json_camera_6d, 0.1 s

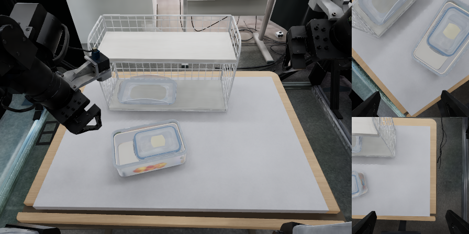R 251 -95 412, 1 24 97, 100 -3 0, 95. L -202 -7 500, 16 36 92, 73 58 -36, 85. Camera 556, -1 -66 -75
{"right": {"position": [0.251, -0.095, 0.412], "rotation": [-0.024, -0.971, 0.239, 1.000, -0.026, -0.003], "gripper": 0.095}, "left": {"position": [-0.202, -0.007, 0.500], "rotation": [0.660, -0.731, 0.173, 0.733, 0.578, -0.358], "gripper": 0.085}}

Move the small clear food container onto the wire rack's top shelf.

{"right": {"position": [0.251, -0.095, 0.412], "rotation": [-0.024, -0.971, 0.239, 1.000, -0.026, -0.003], "gripper": 0.095}, "left": {"position": [-0.174, 0.011, 0.524], "rotation": [0.805, -0.586, 0.087, 0.559, 0.702, -0.441], "gripper": 0.086}}
